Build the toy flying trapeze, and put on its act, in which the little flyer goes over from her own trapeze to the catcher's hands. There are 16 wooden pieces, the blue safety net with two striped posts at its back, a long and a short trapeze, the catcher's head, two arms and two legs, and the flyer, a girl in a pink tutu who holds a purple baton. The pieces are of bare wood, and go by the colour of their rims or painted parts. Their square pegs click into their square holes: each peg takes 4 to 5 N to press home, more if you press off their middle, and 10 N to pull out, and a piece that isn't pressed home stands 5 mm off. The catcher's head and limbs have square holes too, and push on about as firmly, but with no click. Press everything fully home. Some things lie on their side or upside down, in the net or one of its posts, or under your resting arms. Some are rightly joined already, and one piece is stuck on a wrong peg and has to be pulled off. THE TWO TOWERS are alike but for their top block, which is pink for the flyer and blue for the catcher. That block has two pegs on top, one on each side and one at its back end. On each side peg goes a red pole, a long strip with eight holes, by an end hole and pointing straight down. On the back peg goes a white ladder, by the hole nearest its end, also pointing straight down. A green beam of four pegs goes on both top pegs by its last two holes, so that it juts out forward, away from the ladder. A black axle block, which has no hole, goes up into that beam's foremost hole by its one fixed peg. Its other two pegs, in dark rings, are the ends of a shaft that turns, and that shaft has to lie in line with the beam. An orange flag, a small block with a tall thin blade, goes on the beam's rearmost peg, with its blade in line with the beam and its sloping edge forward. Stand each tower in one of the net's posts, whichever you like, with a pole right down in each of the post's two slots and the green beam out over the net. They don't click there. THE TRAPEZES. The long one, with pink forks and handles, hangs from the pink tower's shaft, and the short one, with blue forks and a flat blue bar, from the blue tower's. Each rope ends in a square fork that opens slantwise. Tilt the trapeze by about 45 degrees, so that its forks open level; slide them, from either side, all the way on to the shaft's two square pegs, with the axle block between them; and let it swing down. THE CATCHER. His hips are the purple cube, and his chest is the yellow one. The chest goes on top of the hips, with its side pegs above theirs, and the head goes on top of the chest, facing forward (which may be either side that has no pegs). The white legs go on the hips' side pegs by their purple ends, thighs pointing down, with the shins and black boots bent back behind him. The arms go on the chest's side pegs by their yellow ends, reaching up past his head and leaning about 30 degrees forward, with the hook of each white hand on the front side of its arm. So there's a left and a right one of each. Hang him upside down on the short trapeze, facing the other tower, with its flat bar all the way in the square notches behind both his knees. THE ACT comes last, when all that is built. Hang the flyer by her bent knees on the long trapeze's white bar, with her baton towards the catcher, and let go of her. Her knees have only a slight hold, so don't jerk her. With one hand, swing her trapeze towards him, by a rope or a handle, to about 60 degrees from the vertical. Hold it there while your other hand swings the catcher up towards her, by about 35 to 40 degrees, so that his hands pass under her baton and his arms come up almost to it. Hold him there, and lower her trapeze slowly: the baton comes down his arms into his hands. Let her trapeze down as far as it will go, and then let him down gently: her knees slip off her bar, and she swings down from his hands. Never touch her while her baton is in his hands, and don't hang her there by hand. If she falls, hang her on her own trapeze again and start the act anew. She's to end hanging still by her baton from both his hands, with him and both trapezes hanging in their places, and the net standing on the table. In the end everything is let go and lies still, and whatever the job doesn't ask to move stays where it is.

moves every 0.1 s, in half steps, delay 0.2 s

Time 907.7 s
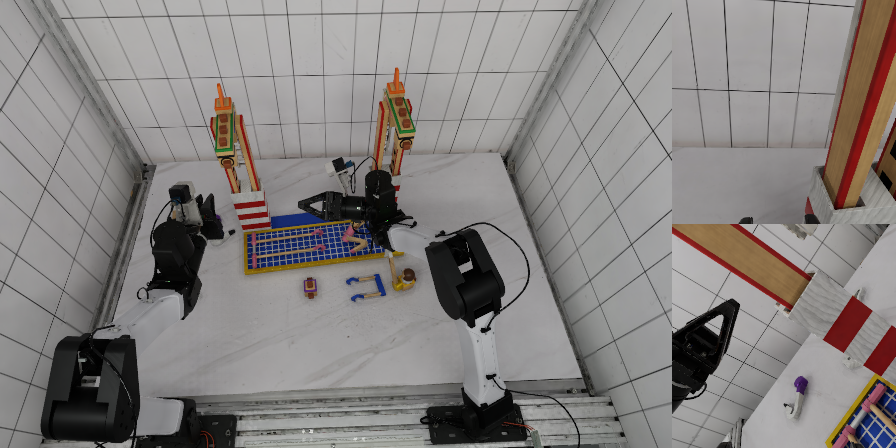C557 R482690385401510513516580557053 L427681383508514599599491493021

R541534449495488480500 L505512481480526494500
R544524450495492480500 L508512479480526494492
R553520444492496479500 L507516477480526494492
R565518434490498476500 L498520478477528493500
R551514453492498484500 L500512481484522496500
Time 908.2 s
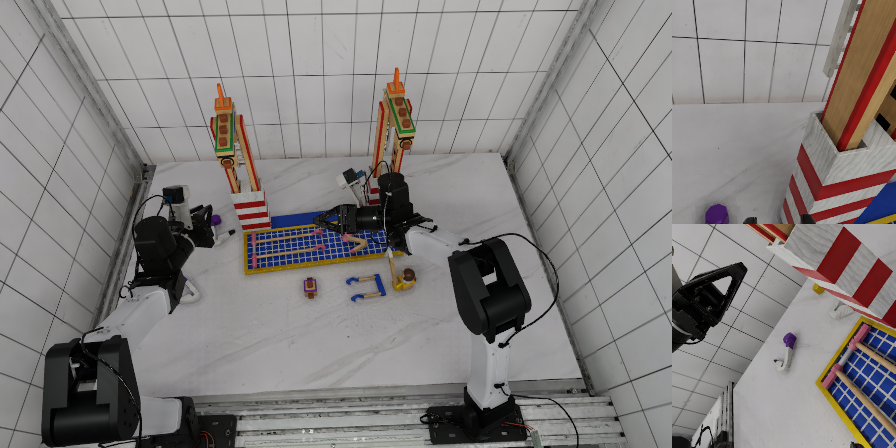C557 R493693373404525509526579555053 L425687381524529593597483481013

R553508460494504483500 L506518480481524495500
R559512462492510479500 L508528479477526493500
R574508457489516474500 L503534477471528492500
R582494466493522474500 L501538478469530488495
R586490476495528473500 L506538475468534487495
